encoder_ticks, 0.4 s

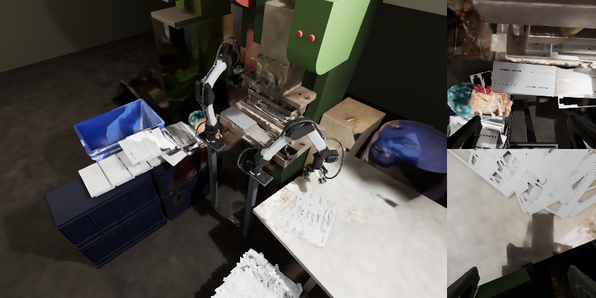R joints -41 125 73 -38 4 85, 276 -453 -49, -3 -6 -100, -81 59 -1, 93. L joints 14 77 98 -84 6 11, 276 247 318, 47 0 -88, 1 -100 1, 93. Camera -800 -731 1170, 49 50 -71, 71 -70 0
1586,3468,2883,1621,2093,3018,93,2203,2927,3167,1097,2119,2175,93

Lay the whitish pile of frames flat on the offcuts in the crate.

1548,3652,2960,1700,2091,3244,93,2203,2927,3167,1097,2119,2175,93
